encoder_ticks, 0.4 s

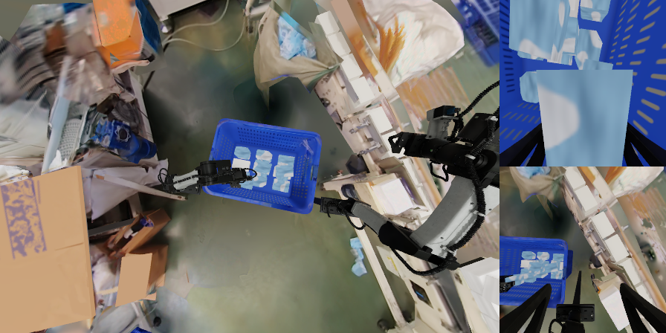R joints -12 76 99 -84 -5 -11, 272 -473 1184, 49 -1 -87, 0 -100 1, 94. L joints -72 146 42 27 1 12, 86 148 647, 5 -23 -97, -99 -11 -2, 84. Camera 55 0 1753, 11 8 -99, 13 -99 -7
1909,2913,3176,1092,1987,1921,94,1227,3707,2529,2356,2062,2183,84

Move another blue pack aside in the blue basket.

1909,2913,3176,1092,1987,1921,94,1204,3916,2642,2470,2117,2270,47
